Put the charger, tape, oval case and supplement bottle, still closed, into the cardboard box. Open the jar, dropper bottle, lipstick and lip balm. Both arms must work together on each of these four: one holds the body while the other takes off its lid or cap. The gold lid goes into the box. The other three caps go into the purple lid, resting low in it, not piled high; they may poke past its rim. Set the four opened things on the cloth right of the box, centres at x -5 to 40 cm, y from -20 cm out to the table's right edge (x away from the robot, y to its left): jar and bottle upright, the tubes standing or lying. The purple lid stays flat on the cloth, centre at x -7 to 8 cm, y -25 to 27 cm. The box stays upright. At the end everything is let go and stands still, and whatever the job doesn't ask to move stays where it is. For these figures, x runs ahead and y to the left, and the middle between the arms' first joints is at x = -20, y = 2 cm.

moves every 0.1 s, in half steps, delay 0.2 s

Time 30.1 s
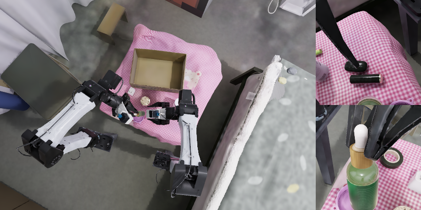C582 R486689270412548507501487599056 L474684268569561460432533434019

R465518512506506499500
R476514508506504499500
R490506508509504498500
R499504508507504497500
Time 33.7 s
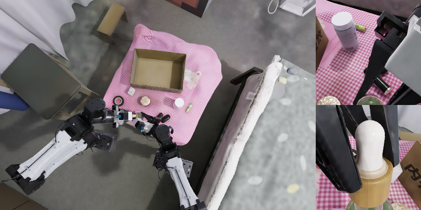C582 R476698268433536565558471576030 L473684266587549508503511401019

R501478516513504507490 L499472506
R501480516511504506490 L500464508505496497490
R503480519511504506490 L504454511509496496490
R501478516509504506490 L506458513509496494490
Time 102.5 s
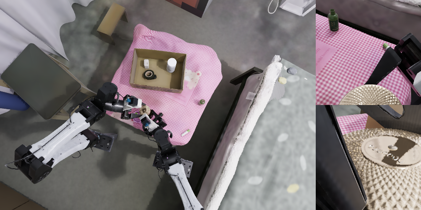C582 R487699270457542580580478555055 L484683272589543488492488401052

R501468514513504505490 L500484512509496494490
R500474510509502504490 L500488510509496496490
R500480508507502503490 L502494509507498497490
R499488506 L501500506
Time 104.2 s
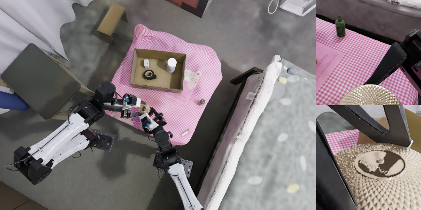C582 R486694273457534584582476552055 L484680273591541491494493400052

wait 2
R524502504498518502490 L501504506499506506490
R548504507498536502490 L501508514500512512490
R580500507501560506490 L513496549502518521490
R603496505504578511490 L523482571504524523490
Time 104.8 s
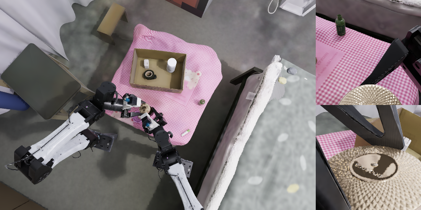C582 R488693273460534585584476548055 L484681274590543491493493400052

R612494501507588518490 L535482596506524523490
R618502498507594520490 L538496601505524525490
R619518496510594524490 L541526597505520525490
R619530496513594527490 L543548598505516527490
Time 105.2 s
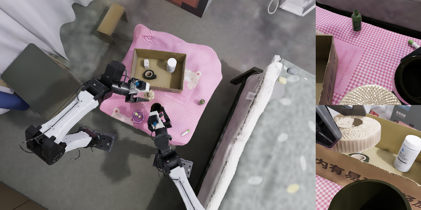C582 R500688275489527596597482516055 L491678292584553487487497401052

R618564491512594525490 L541578587507512530490
R614588487510592522490 L539594583508510532490
R615596483509592518490 L540608571508508532490
R616588479511592516490 L545614563510508532490
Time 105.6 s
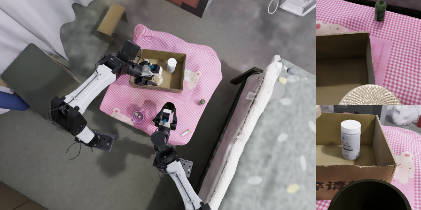C582 R515695277529527592596492473055 L500685311576563485480500402052

R619564475515594515490 L544618547509508528490
R614542479519592516490 L545620533506508521490
R605530483520590512490 L530616514503506515490
R602538476511586508490 L521608508503504507490
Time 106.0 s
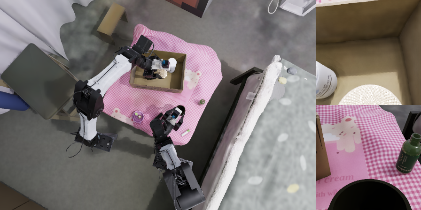C582 R531712276563533570575495434055 L507703324567573487478503403052

R585554471499568504490 L513590498501504504490
R569564466492552499490 L508580489
R544568461487532493490 L505564485495504503490
R525564464483518491490 L504550480493504503490
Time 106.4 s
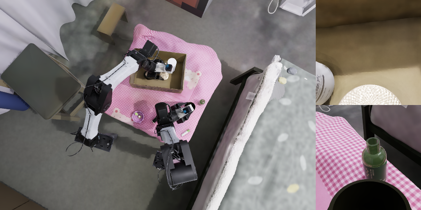C582 R545717280583535544543510410055 L509718327563576487476503403052

R515544464484510489490 L504534480493502503490
R513528466484506487490 L502526478493502505490
R512512468488506488490 L500522478493502505490
R512506470488504488490 L500520478493502505490
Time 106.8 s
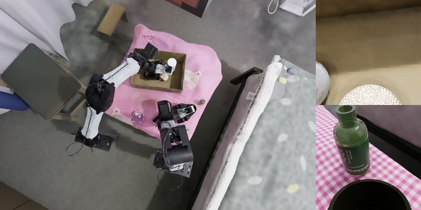C582 R548727279585538535536507407055 L509723327563576487476504403052

R512506468486504489490 L500520478493502505490
R512506468484504489490 L500520476491502504490
R513508466482504488490 L502518480493502505490
R513508466482504488490 L501514484493502503490
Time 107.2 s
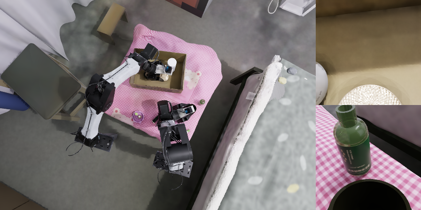C582 R548727280586537536535509407055 L509724327563576487476504403052

R513506466484504489490 L498510489495500503490
R510506469486502489490 L495506493
R506506477489502494490 L496502497
R502504488493500497490
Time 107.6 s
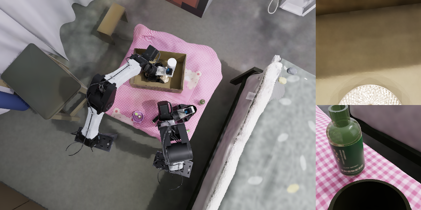C582 R549727277587536534534505406055 L510726325562577485474502403052

R499504496
L500496502
L502496502
L502496502
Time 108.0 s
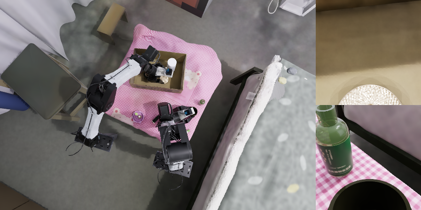C582 R549727275588534531533501406055 L509727324562577484475501403052

L502496502
L502496502
L502496502
L502496502
L502496502
hold
L502496502
hold
L502496502
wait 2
R500502502500500502529 L502496502500502500515
R500502502500500502529 L502496502500500500515
R500502502500500502525 L502498502500500500514
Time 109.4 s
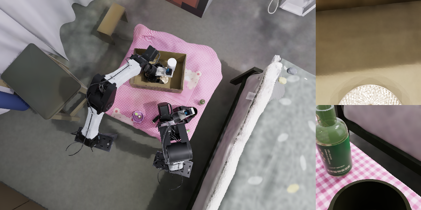C582 R549727275588534531533501406056 L509726324561577484475500403052

L498506498
R500496502 L498506498
R502496502 L498506498
R500490500500500498500 L497498495
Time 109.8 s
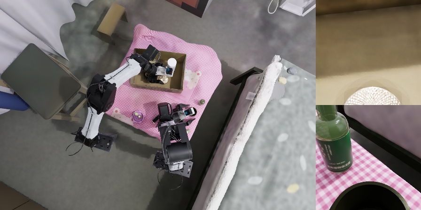C582 R549728275588536532534500406082 L510725325562577485475501403066

R500484498496500497500 L493492493498500502500
R498464502494496501500 L492468490495500503500
R495446505491490504500 L490444490495500505500
R483434515495472515500 L489406492493492507500
R474438520495454526500 L489376496495484507500
R463456511495436538500 L476356485492466513500
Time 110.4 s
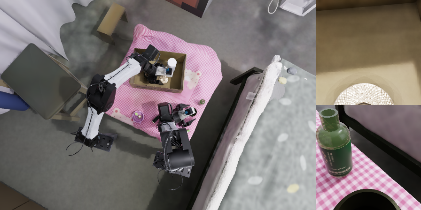C582 R549723275586538533537498407082 L509724323560578482475496403066

R455468514497422546500 L468344476488452518500
R441470513503414551500 L468358453493442517500
R429470511505410552500 L473384436495438513500
R414472502505408552500 L473432403498440512500
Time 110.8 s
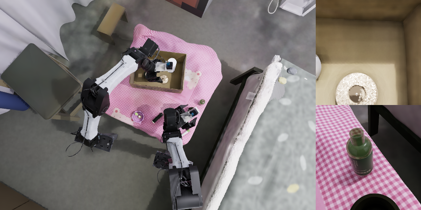C582 R546714274566552554558509419082 L506707322557581487491491401066

R404478490503408551500 L480466390502444509500
R396472481505408548463 L481486385505444505478
R389460475510408547463 L484488389509442504478
R393436476519414542480 L482490403515436497488
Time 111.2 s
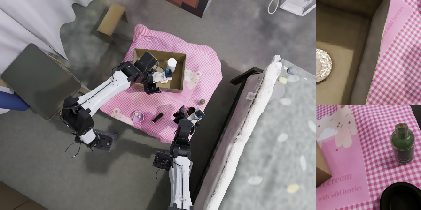C582 R540707274529560575578531445074 L501698302550587496515487402061

R398412481526420537500 L480496411518432493500
R422408492528438526500 L468516419518428489500
R445418498526454515500 L463532424521424488500
R469444502519472506500 L459542425520430490500
